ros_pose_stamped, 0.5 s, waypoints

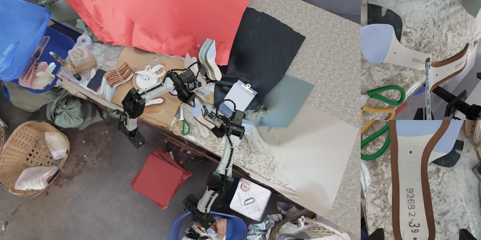R 392 -17 150, -4 47 -88, 99 11 1, 68. L 377 157 156, 7 -69 -72, 10 -71 69, 2. Camera 75 -70 1344, 15 17 -97, 74 -67 0
right_pose: {position: {x: 0.3919, y: -0.0169, z: 0.1499}, orientation: {x: -0.646, y: -0.724, z: -0.166, w: 0.177}}
right_gripper: {position: 0.0679}
left_pose: {position: {x: 0.3771, y: 0.1565, z: 0.1557}, orientation: {x: 0.926, y: 0.059, z: 0.016, w: 0.373}}
left_gripper: {position: 0.0020}

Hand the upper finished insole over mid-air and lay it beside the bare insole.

right_pose: {position: {x: 0.3844, y: -0.0184, z: 0.1624}, orientation: {x: -0.634, y: -0.728, z: -0.171, w: 0.200}}
right_gripper: {position: 0.0681}
left_pose: {position: {x: 0.3805, y: 0.1516, z: 0.1585}, orientation: {x: 0.921, y: 0.048, z: 0.009, w: 0.386}}
left_gripper: {position: 0.0000}
